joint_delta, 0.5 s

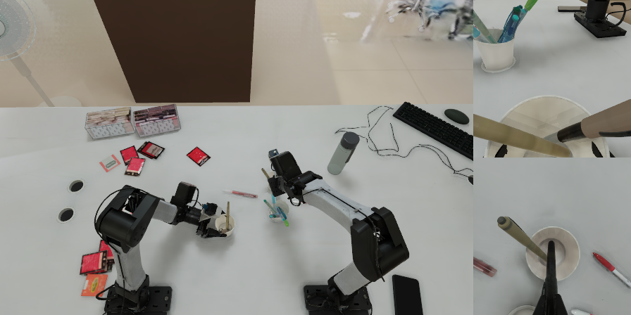R joints 28 92 62 -28 13 4, 368 -154 110, 56 5 -83, 31 -94 15, 8. L joints -23 110 39 12 70 57, 226 43 41, -20 -93 -30, -98 21 1, 63. Camera -128 7 976, 57 -1 -82, -1 -100 0

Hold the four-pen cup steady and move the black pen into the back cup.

R493516482516495488493 L500500500500500500498
